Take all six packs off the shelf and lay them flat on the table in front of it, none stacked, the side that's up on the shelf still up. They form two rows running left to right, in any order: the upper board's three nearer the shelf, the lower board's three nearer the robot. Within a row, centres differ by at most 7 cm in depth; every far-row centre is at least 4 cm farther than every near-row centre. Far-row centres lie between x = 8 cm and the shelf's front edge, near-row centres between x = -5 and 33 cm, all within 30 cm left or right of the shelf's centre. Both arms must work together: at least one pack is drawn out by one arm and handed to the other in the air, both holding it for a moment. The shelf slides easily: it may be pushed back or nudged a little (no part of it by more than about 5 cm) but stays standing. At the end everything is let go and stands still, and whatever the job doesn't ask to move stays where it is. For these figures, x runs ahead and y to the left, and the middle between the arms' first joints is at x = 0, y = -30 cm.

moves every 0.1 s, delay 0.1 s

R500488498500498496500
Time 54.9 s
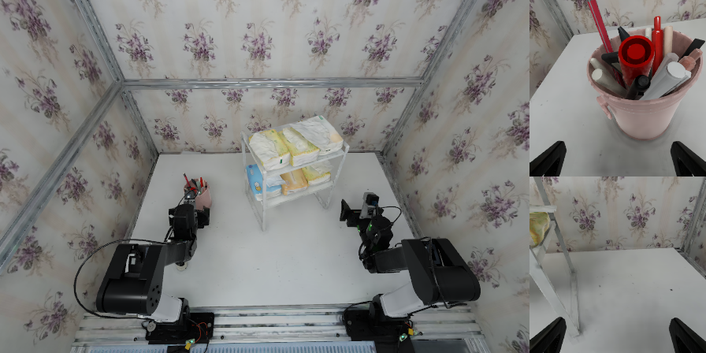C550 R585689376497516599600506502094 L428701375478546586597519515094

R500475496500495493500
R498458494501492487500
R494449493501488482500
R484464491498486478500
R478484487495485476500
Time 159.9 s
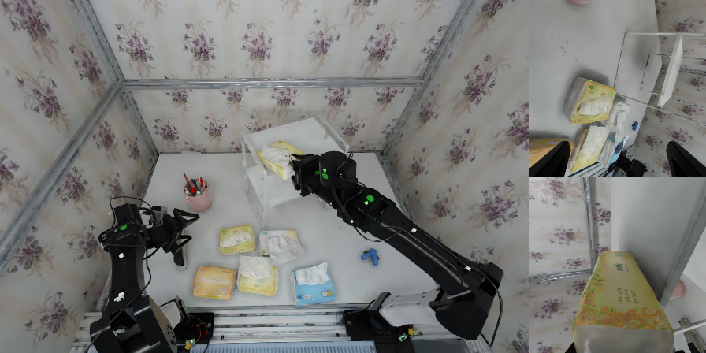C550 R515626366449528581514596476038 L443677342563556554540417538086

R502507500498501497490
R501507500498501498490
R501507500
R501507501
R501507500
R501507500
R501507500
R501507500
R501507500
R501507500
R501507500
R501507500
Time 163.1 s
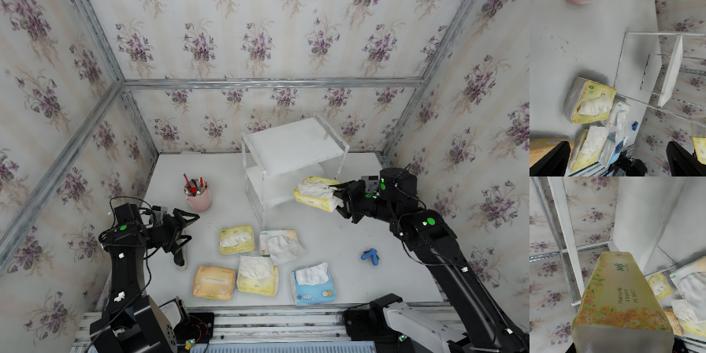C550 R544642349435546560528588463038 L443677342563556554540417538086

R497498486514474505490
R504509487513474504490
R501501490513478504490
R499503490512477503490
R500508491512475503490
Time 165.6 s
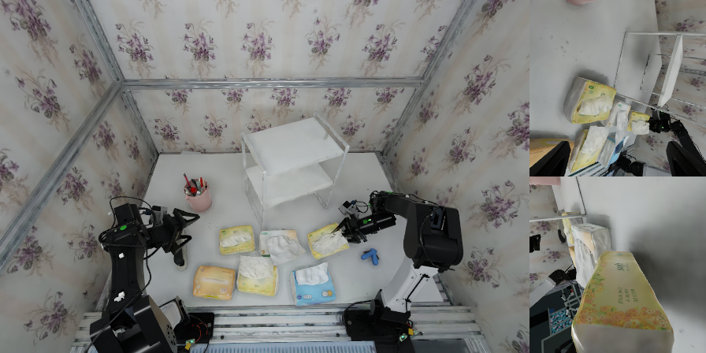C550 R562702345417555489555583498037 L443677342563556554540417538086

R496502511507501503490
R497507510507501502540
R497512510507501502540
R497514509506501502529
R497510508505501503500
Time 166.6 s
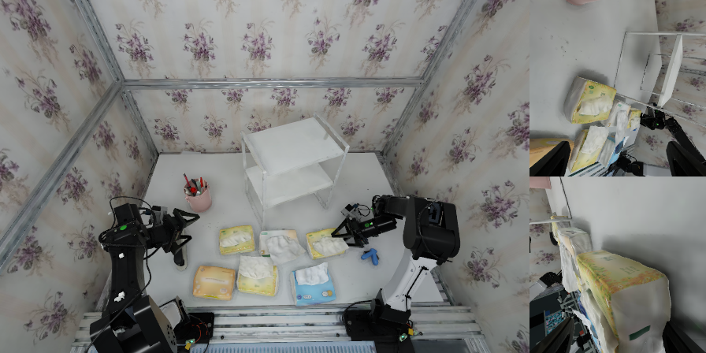C550 R568709347417556492556583499079 L443677342563556554540417538086

R512447515506508509500
R501445515504514511500
R496444519505519513500
R494447522505523514500
R495453524504525515500
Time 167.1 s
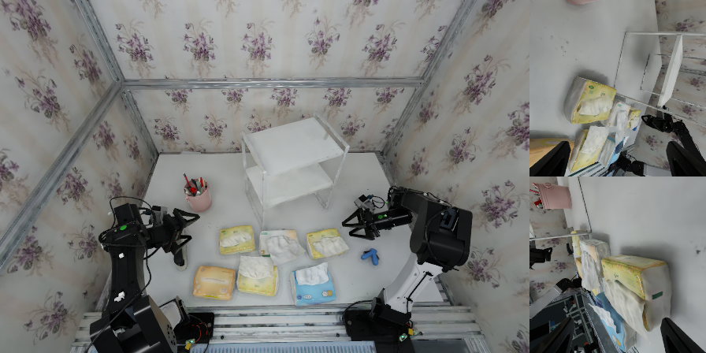C550 R573696351415552503552585495079 L443677342563556554540417538086

R496462522504522514500
R498467522506519513500
R499473519507513510500
R500478516507509509500
R500480513508506507500
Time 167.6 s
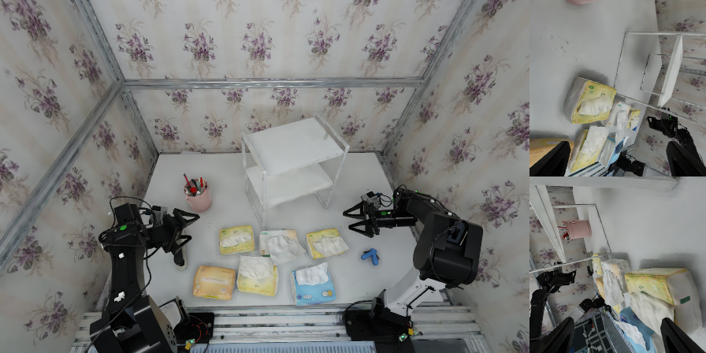C550 R572689355414546520543588483079 L443677342563556554540417538086

R500482511508504506500
R499482509509503506500
R499482508509503506500
R499482508509502506500
R499482507509502505500
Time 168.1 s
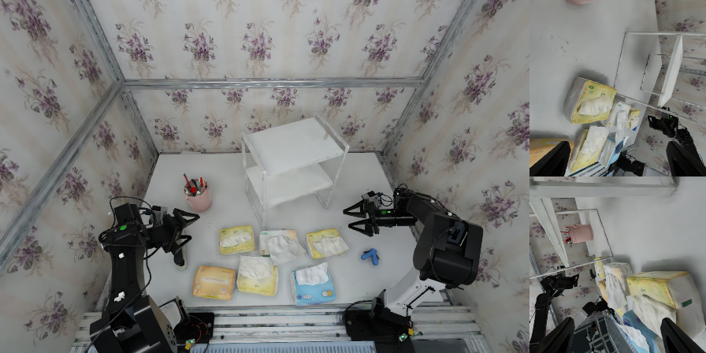C550 R572688356414546521542589481079 L443677342563556554540417538086

R499482508510502505500
R499482508509502505500
R499482508509502505500
R499482507509502505500
R499482507509502505500
R499482507510502505500
R499482507510502505500
R499481507510502505500
R499481507509502505500
R499481508509502505500
R499481507509502505500
R499481508510502505500
R499481507510502505500
R499481507510502505500
R499481507510502505500
R499482507509502505500
R499482507509502505500
R499482507509502505500
R499482507509502505500
R499482507509502505500
R499483507508501505500
R499488505506501504500
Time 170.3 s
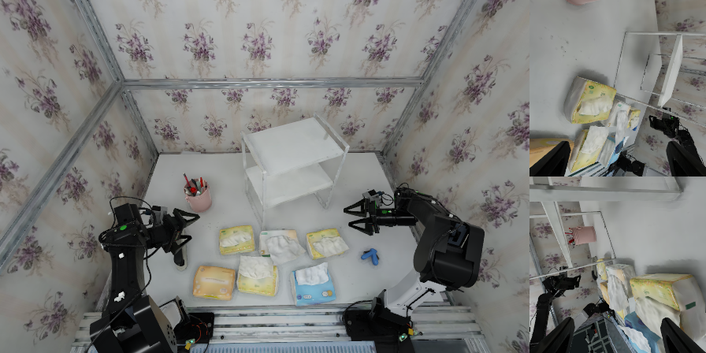C550 R572686357413544524541590483079 L443677342563556554540417538086

R499493503504500503500
R500495503503500502500
R500496502503500502500
R500497502
R500497502
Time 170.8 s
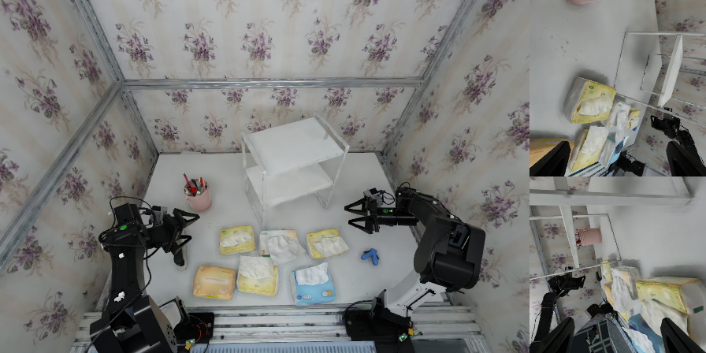C550 R571685357412541526538591485079 L443677342563556554540417538086

done
